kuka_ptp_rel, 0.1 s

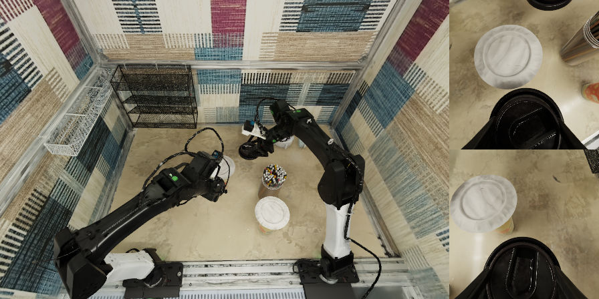R joints 18 120 116 -66 -41 -59, 415 -55 205, 4 70 -71, 99 -9 -4, 67. L joints -45 71 65 -50 -8 -10, 246 96 216, 49 -30 -82, -53 -85 0, 67. Camera -121 59 872, 62 -1 -78, -2 -100 0

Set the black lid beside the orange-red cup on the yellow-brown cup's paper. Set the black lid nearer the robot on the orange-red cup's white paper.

R: PTP_REL {A1 -0.12, A2 -3.38, A3 -2.76, A4 0.10, A5 0.19, A6 0.93}
R: GRIP(55.5)
L: PTP_REL {A1 1.46, A2 2.69, A3 1.83, A4 1.00, A5 0.69, A6 1.22}
L: GRIP(57.0)
